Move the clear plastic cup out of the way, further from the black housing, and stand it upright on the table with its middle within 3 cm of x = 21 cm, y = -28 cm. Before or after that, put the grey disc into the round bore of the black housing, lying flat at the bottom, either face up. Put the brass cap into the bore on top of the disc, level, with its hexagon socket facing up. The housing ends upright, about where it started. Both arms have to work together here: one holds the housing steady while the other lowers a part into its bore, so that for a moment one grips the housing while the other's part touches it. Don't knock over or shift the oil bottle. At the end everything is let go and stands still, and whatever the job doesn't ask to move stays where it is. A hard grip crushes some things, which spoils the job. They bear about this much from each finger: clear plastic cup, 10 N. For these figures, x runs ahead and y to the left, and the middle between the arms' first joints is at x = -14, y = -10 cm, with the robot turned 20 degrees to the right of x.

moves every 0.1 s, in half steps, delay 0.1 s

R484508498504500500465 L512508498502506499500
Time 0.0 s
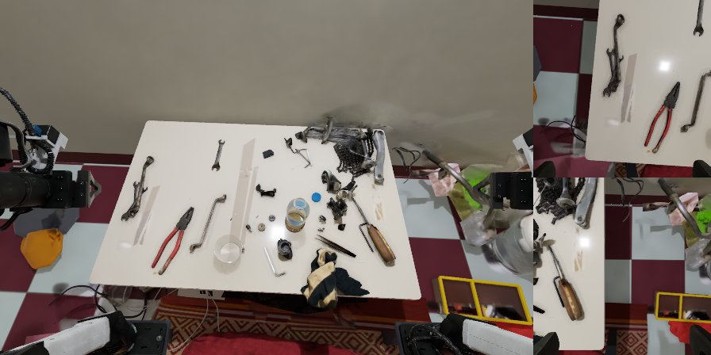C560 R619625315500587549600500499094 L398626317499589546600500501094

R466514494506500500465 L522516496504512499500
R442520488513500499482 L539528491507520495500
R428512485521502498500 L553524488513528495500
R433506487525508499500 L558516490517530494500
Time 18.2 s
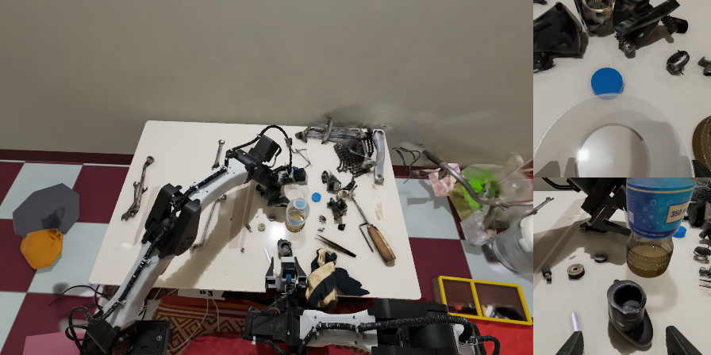C560 R509692297500527596600501499060 L521695345573566483482495402088

R489520532 L445396506504506494500
R493526531 L432402501502512493500
R498530529 L433412492501514491500
R504532526498500494500 L434442472498524488500
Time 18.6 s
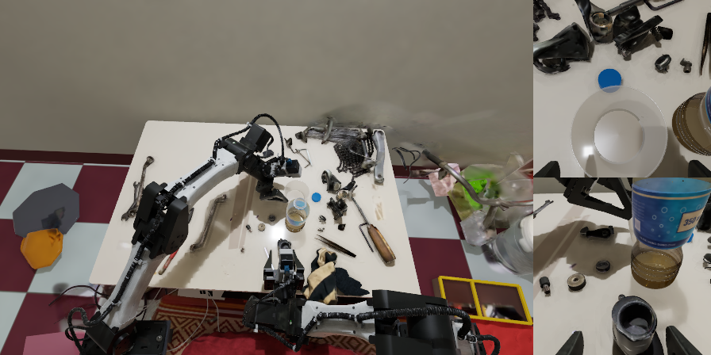C560 R509693301500527596600501499060 L513685347573567483480497402088

R509532522498502494500 L436468456498532484500
R510530515498502494500 L446488448496534484500
R508528510 L445510440492536486500
R505524507 L448514443494536485500
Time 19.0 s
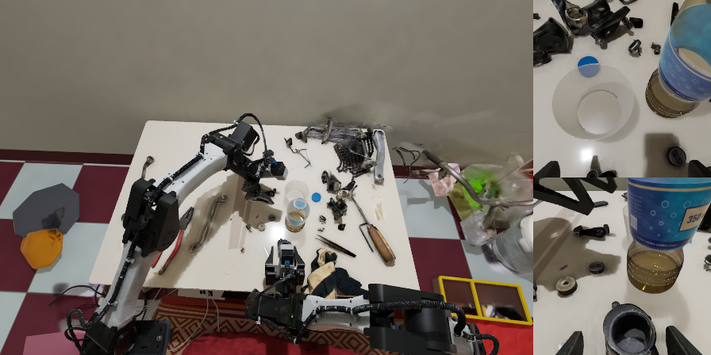C560 R510695304502527596600500498060 L504686343572564473466498406088

R502520506 L450518442492534486500
R502518506 L467526446491526488500
R502520506 L484530453489518489500
R502518506 L495532459488512492500
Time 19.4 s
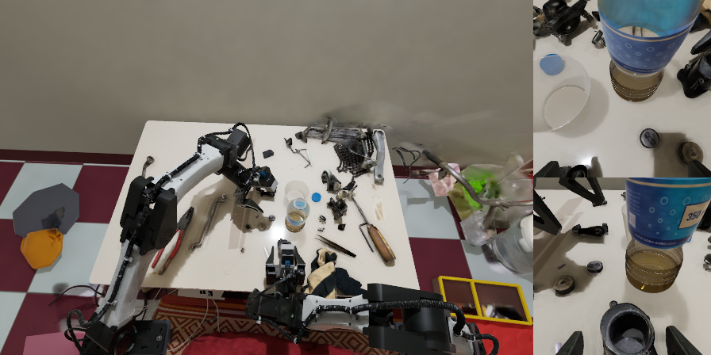C560 R510696304502527596600500498060 L499690336570562463453501412088

R501516504 L502524467490510491500
R501510502 L506518476493506492500
R498504501 L507518480493506492500
L508514482491504493500
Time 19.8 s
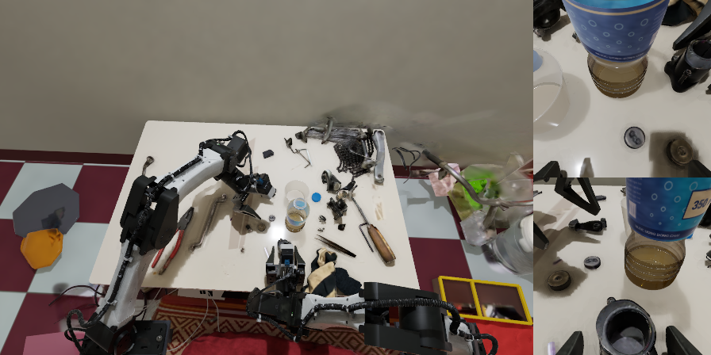C560 R510698304502528596600498498060 L498693333569561461451500413088

L511512485493504492500
L511518483491502493500
L513522482490502495500
L512522480490502495500
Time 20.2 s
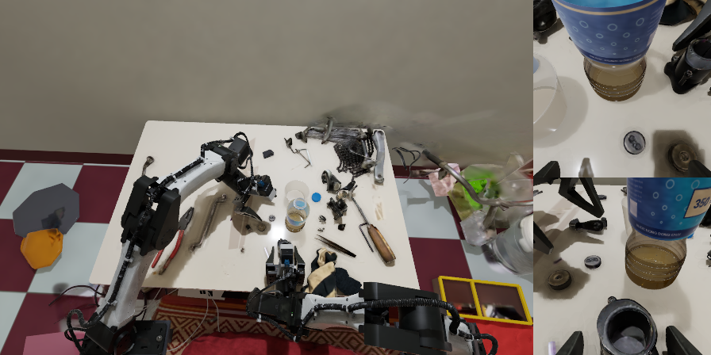C560 R510698304502528596600498498060 L499694333569560461450501414088

L511516485490500495500
L508516486488500496500
L504514488488498496500
L502512489488498496500
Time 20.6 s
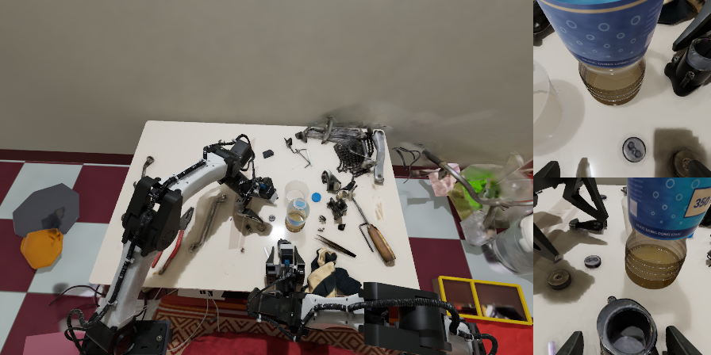C560 R510698304502528596600498498060 L501695332569560461449503414088

L502512489486498497500
L503506490486498497500
L501506491489498498500
L500508494489498500500
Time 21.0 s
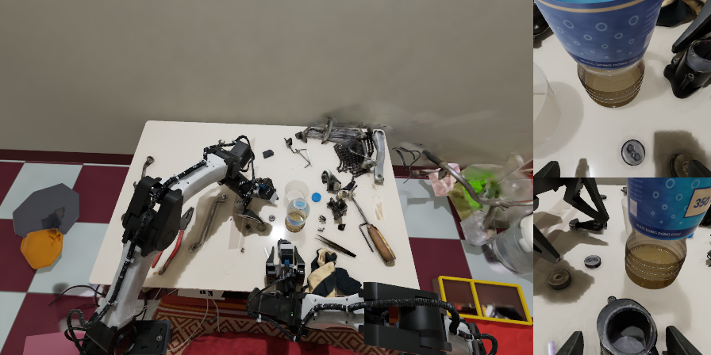C560 R510698304502528596600498498060 L501695331571558459449502414088

L498506494492498501500
L499504496
hold
hold
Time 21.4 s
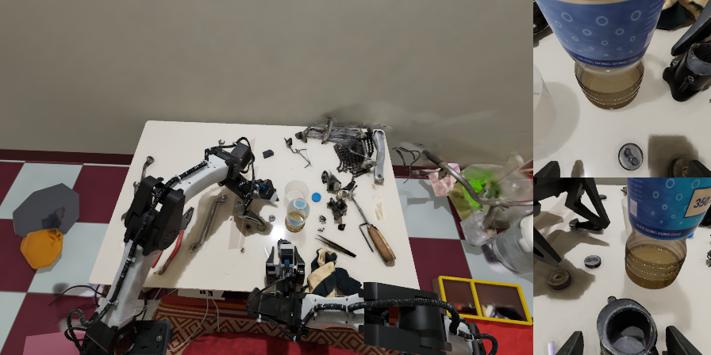C560 R510698304502528596600498498060 L501696331571557458450500414088

hold
R500498500500500500495 L500504496501500502495
R500498500500500500495 L502508493501502502495
R500500500500500500494 L503512490501502502494
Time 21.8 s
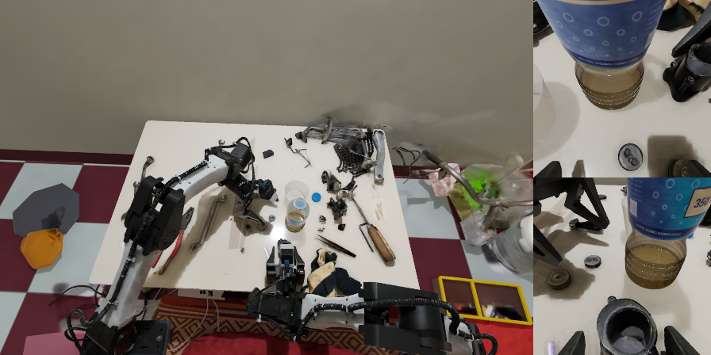C560 R510698304502528596600498498055 L501696331571557458450499413083

R500498500500500500494 L506516487501502502494
R500498500500500500494 L507520484501502502494
R500498500500500500494 L510522488503500501494
R500500500500500500494 L509516496506500498494
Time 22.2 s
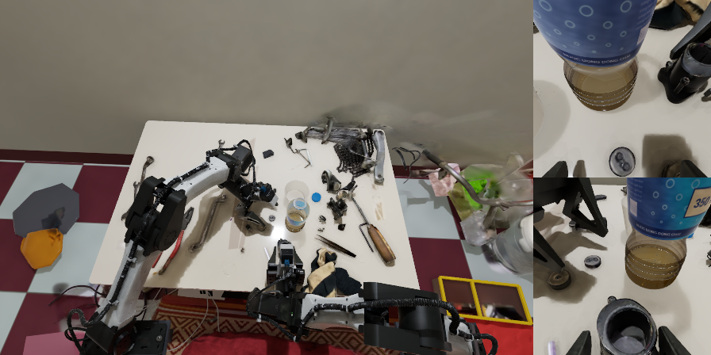C560 R510698304502528596600498498046 L501698328570557456449496414075

R500500500500500500494 L509514501507500497494
R500500500500500500494 L510510505509500496494
R500500500500500500494 L510510503507500497494
R500500500500500500494 L510514503508502499494
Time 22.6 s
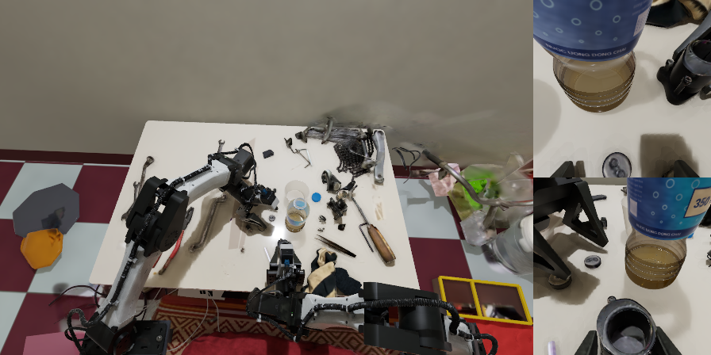C560 R510698304502528596600498498037 L502700327571556456450495413066

R500500500498500501494 L510518503510502498494
R500500500498500501494 L508518503510502498494
R500500500498500501495 L506518504511502500494
R498500501498500501495 L504518505509502501494
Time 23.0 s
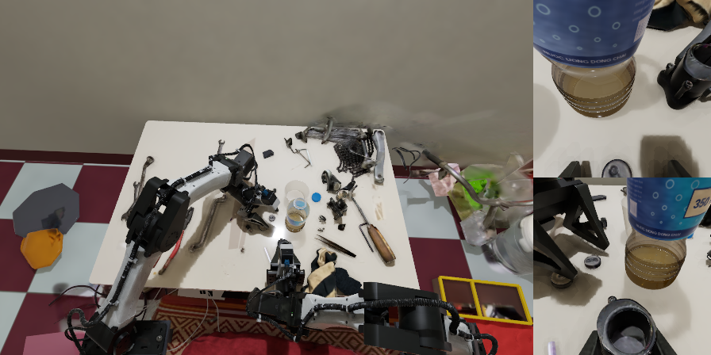C560 R510698304502528596600498498035 L503700327571555456450495414058

R498498501498500501507 L502518506509502501494
L502518506509502501494
L500518506510502503494
L500516506510502503494
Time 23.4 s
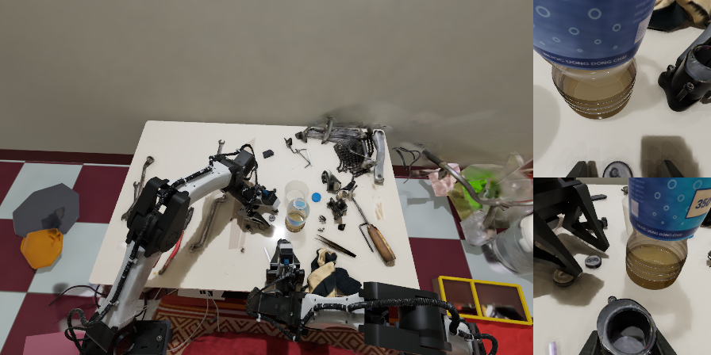C560 R510698304502529596600498498035 L503700327571555456450496414049

L500516504508500503494
L498516505508500503494
L495516504506500504494
L495514504506500504494
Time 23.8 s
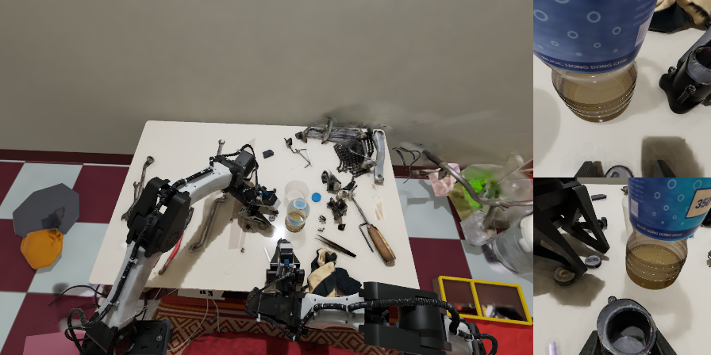C560 R510698304502529596600498498035 L504700326572554456450496414041

L496512506506500504494
L496512506506500504495
L496512506507500506500
L494512507507500506500
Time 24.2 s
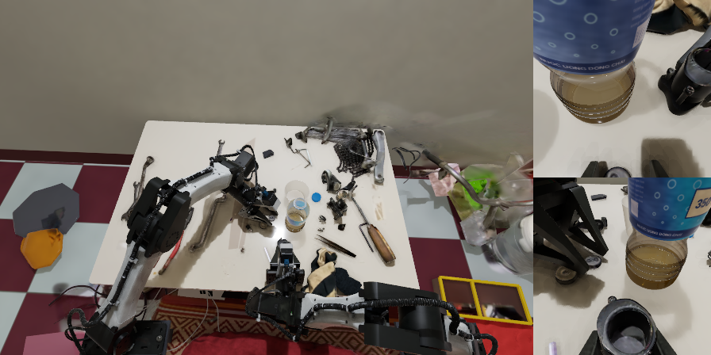C560 R510698304502529596600498498035 L504700326572553456450496414034

L496512506507500506500
L494512507507500506500
L494512507507500506500
L496512506507500506500
L496512506507500506500
L494504507507500506500
L494498507507500506500
L495496510507500506500
L497496514507500506500
L496500517507500506500
L497506520507500506500
L497510514
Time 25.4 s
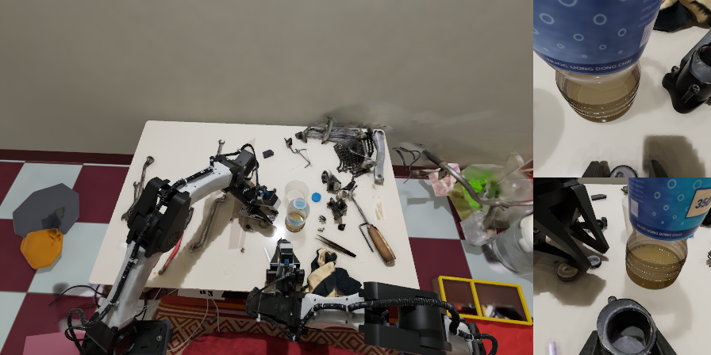C560 R510698304502529596600498498035 L504700328572555457450498414034

L497514508
L495514504
L493512505
L493512505
L493512505
L494512502
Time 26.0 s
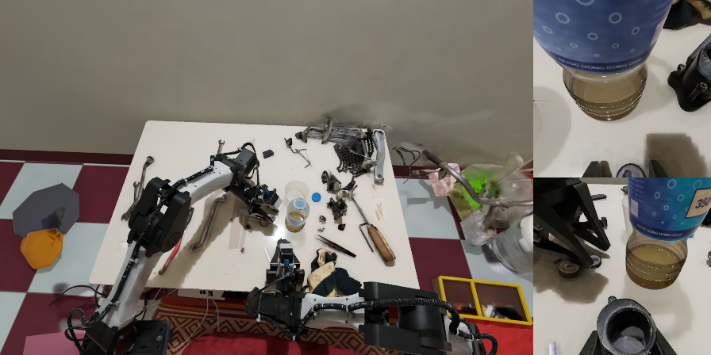C560 R510698304502529596600498498035 L505700329572556458450500414034

L494512500
L492510497
L492510497
L494510496
L494510496
L494510496
L494510496
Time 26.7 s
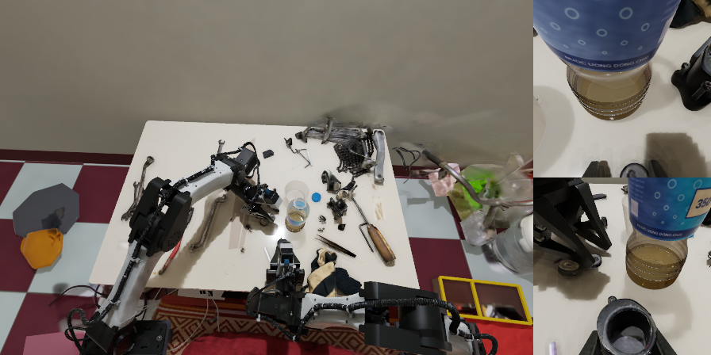C560 R510698304502529596600498498035 L505700329572556458450500414034

L494510496
L494510496
L493510494499500503516
L493508492499502503516
L489508487497500503509
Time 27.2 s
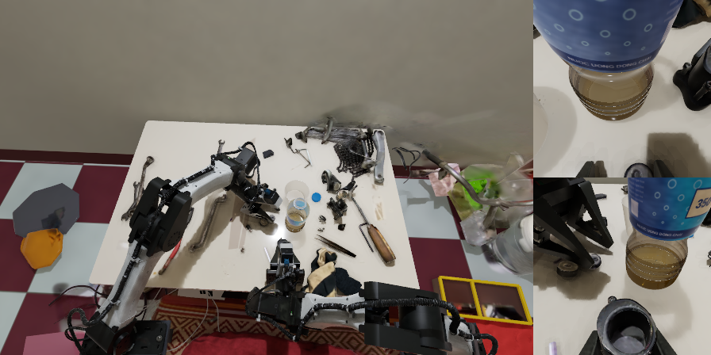C560 R510698304502529596600498498035 L505700330572556459449502414049

L485508484496500506500
L485508482496500506500
L490500485
L488496485
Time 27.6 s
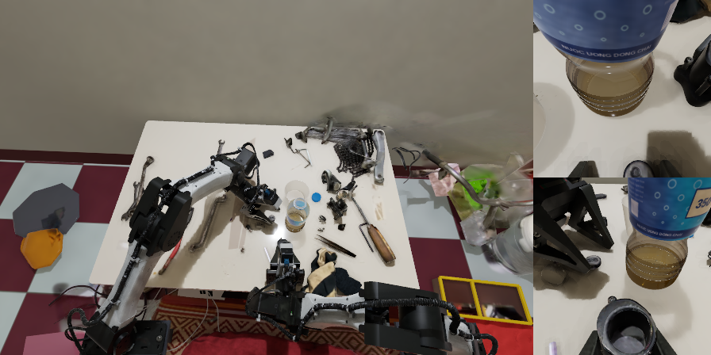C560 R510698304502529596600498498035 L505702330572556459450501414049

L488492485495500504500
L488486485495500504500
L488478485495500504500
L488474485495500504500
L488470485495500504500
L488470485495502504500
L488470485495502504500
L488470485495502504500
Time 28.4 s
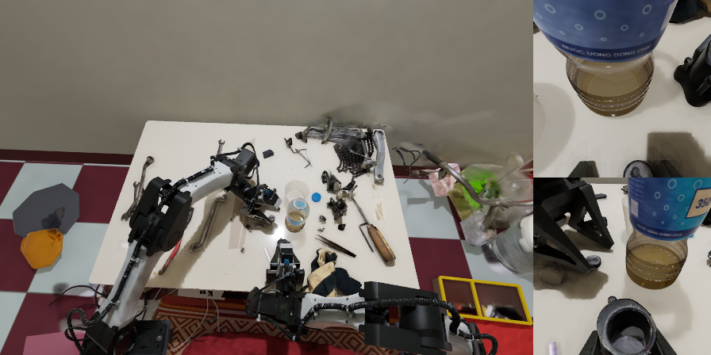C560 R510698304502529596600498498035 L505702330572556459449501414049

L490470485495500504500
L490470485495500504500
L491470486
L493472488
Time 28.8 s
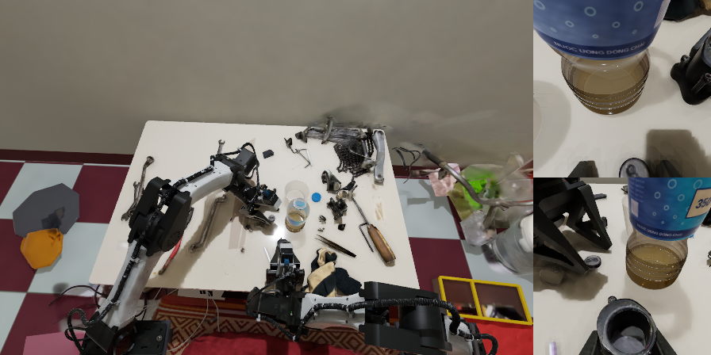C560 R510698304502529596600498498035 L503702329570559459449500414049

L498474490
L504474494496500495500
L508476499497498493500
L510476503499498492500
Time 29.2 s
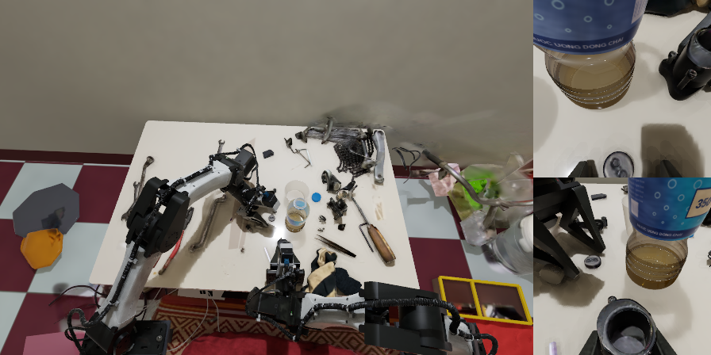C560 R510698304502529596600498498035 L502701327567560457449496414049

L510476505501498491500
L511478506501500491500
L511480506501500491500
L511484506499500492500
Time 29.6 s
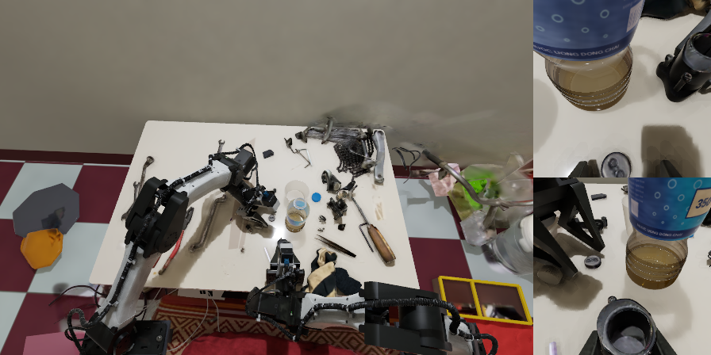C560 R510698304502529596600498498035 L502700327568559457449497414049

L511486506502500493500
L509490507
L505494507
L505496507
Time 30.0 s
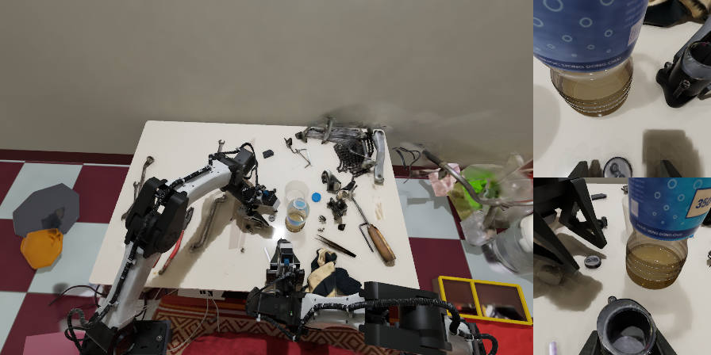C560 R510698304502529596600498498035 L503699327569558457449497414049

L504498505
L501500504
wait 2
L500504504502492499500
L498506505502486499500
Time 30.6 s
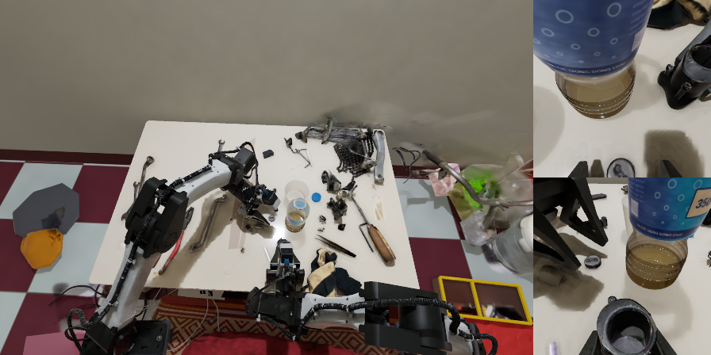C560 R510698304502529596600498498035 L503698328570557458449498414049

L494510507500474500500
L491516510500466500500
L494518511502468499500
L496516517504472500500
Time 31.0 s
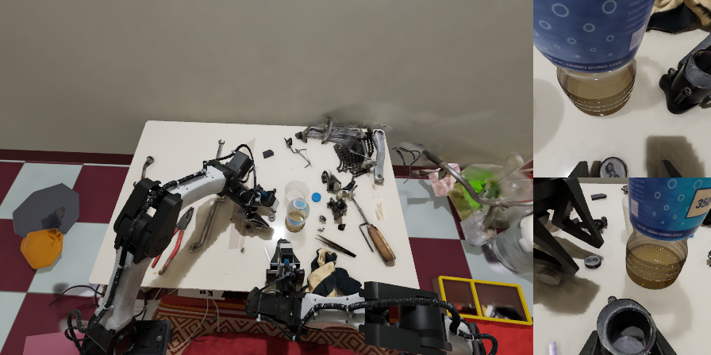C560 R510698304502529596600498498035 L502699326575556465460496408049

L498512516507482502500
L497512508507488502500
L494512500506492504500
L491514493504494505500
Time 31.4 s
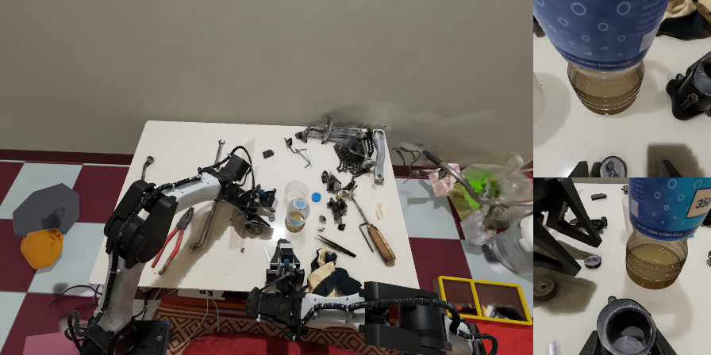C560 R510698304502529596600498498035 L502698326578555470466497406049

L490512491504496505500
L489512489505496507500
L496508500505496507500
L500506511505496507500
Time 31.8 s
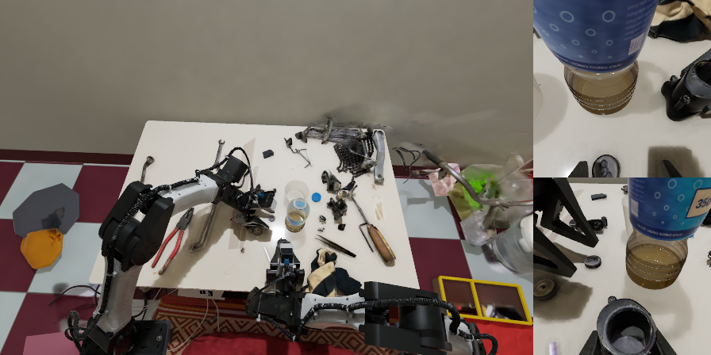C560 R510698304502529596600498498035 L501697325578555471467497406049

L506510517505496507500
L510512520505498507500
L510516520505498507500
L504526511501498508500
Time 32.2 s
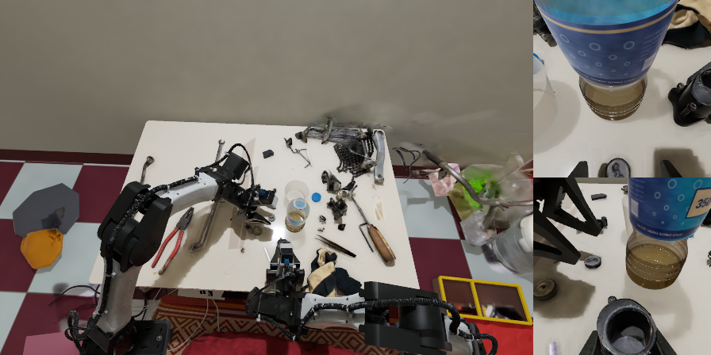C560 R510698304502529596600499498035 L503693329580554474468502405049

L498540501497498510500
L496544495496498512500
L494546496496498512500
L494546496496498512500
L494546496496498512500
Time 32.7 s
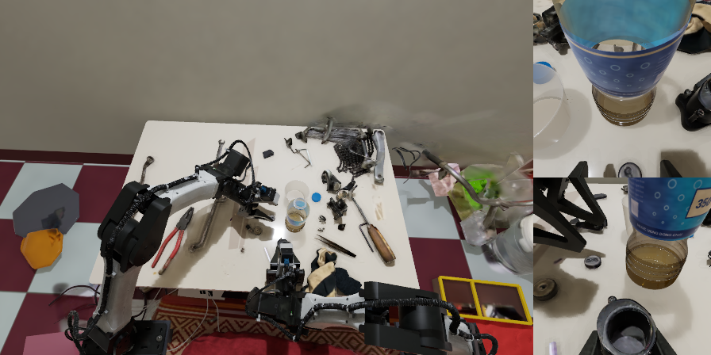C560 R510698304502529596600498498035 L504693329580555475468503405049

L496542495495498510500
L496536495495500508500
L497524497496500506500
L497510499
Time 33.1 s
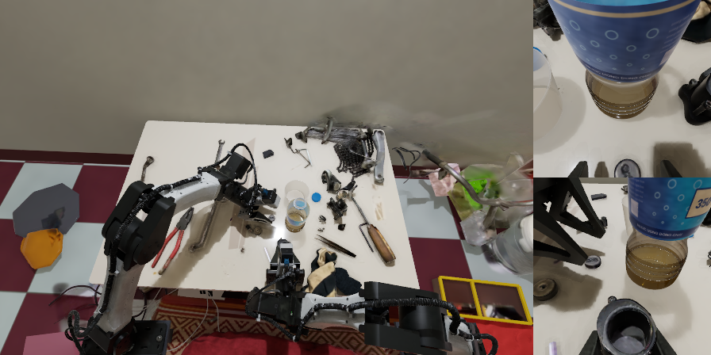C560 R510698304502529596600498498035 L503698328577558474469499405049

hold
L501494502
L500496500
hold
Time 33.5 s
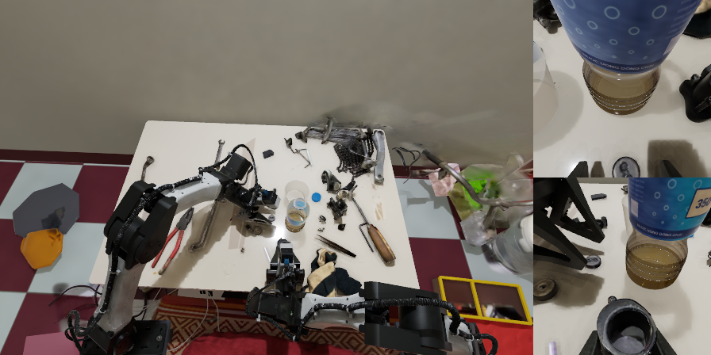C560 R510698304502529596600498498035 L503698329577558474469499405049

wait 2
L499504498499500498495
L499510498499500498495
L500516496499500498494
L500516496499500498494
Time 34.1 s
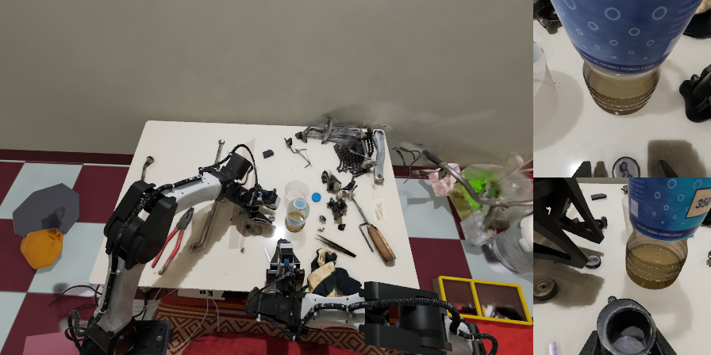C560 R510698304502529596600498498035 L503698329577558474469498405044

L500522494500500500494
L502526493500500500494
L502524493499500498495
L500524494
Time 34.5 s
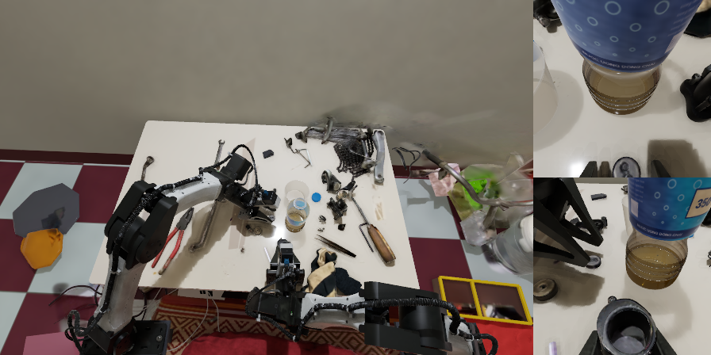C560 R510698304502529596600498498035 L503699329577558474469499405035

L500520494
L500518494
L500516494
L500516494
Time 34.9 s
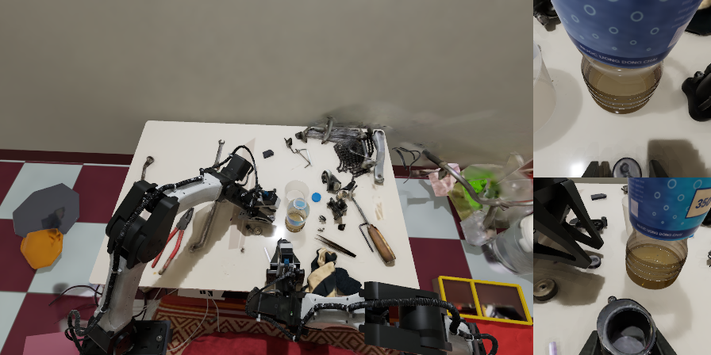C560 R510698304502529596600498498035 L503700329577558474469499405034

L500514494
L500508496
hold
hold
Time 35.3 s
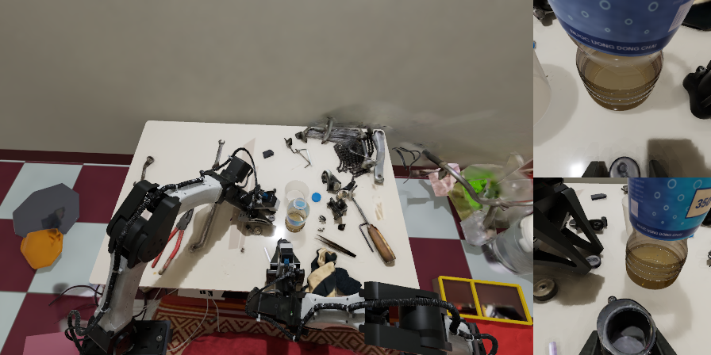C560 R510698304502529596600498498035 L503702328578558474469499405034

hold
hold
L499500496498500501495
L499500496498500501495
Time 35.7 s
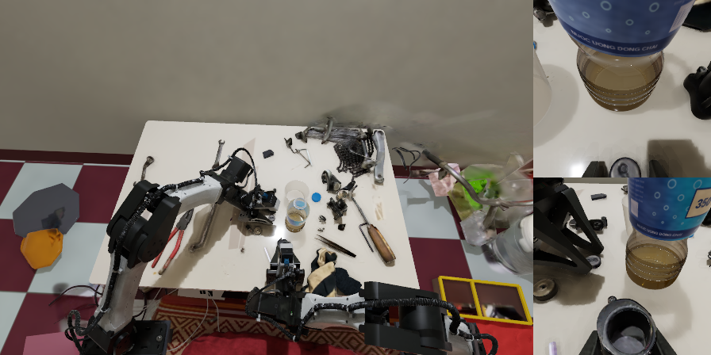C560 R510698304502529596600498498035 L503702328578557474469499405032

L499500496499500503494
L499500496499500503494
L499500498499500503494
L498500501501500502494
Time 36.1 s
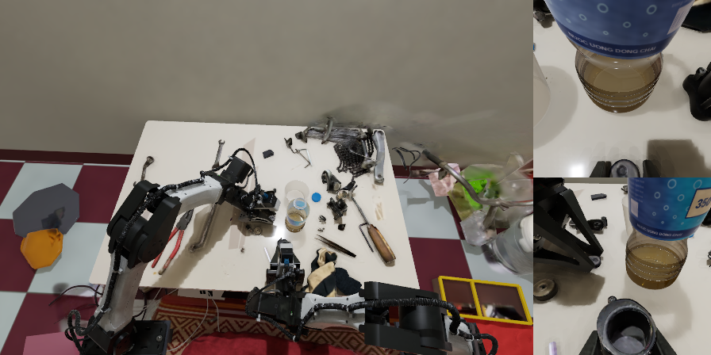C560 R510698304502529596600498498035 L504702328578557474469499405024

L499500503501500502494
L497500503501500502494
L497500503501500502494
L499500503501500502495
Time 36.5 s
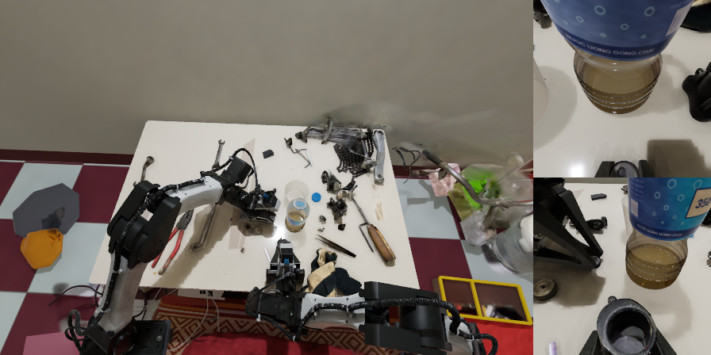C560 R510698304502529596600498498035 L504702328578557474469499405020

L499500503500500500495
L491482505500500500507
L486466508
L476428505
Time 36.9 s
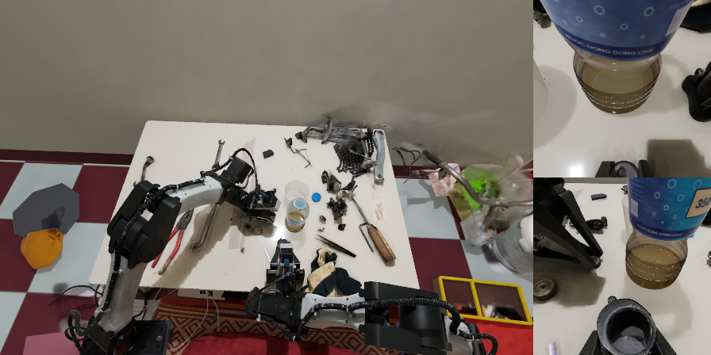C560 R510698304502529596600498498035 L503701327577557473469497405020

L470390505504504499500
L480382482507516497500
L502376465514528491500
L512396453513530489500
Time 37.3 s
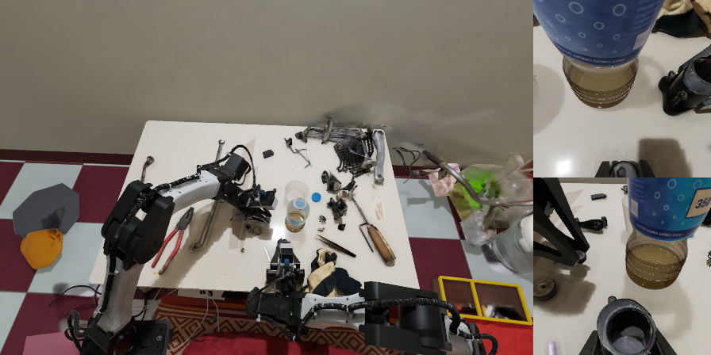C560 R510698304502529596600498498035 L500693325574559468465493407020

L521426432509534490500
L531442418506536489500
L538444419506536489500
L530442450508526486500
